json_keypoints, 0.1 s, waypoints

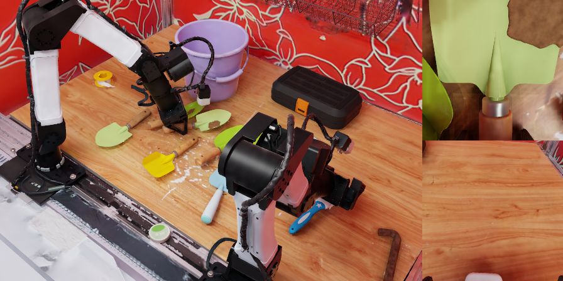R 351 -318 69, 88 -19 -44, -15 -98 13, 92. L 312 139 15, 29 -22 -93, -60 -80 0, 40. Camera -440 -563 856, 59 47 -66, 63 -78 1
{"right": {"points": [246.0, -294.9, 121.5, 359.7, -262.9, 61.7, 343.1, -372.5, 75.8]}, "left": {"points": [277.2, 165.1, 126.6, 293.7, 115.2, 14.7, 329.4, 163.2, 14.5]}}

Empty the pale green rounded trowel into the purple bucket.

{"right": {"points": [246.1, -294.9, 121.5, 359.8, -262.9, 61.8, 343.1, -372.5, 75.8]}, "left": {"points": [276.9, 165.1, 126.5, 293.8, 115.5, 14.4, 329.8, 164.1, 14.6]}}
